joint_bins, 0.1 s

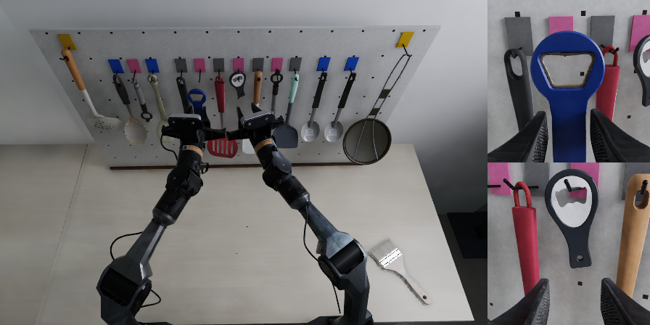R joints 34 113 -114 -64 17 63, 534 -21 453, 95 31 0, 31 -95 1, 38. L joints -29 100 -105 63 28 -62, 497 113 491, 100 -9 -4, -9 -100 0, 31. Camera -115 23 1181, 54 -3 -84, -4 -100 1

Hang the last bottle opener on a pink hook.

128 128 128 128 128 128 101 129 132 123 126 128 129 0
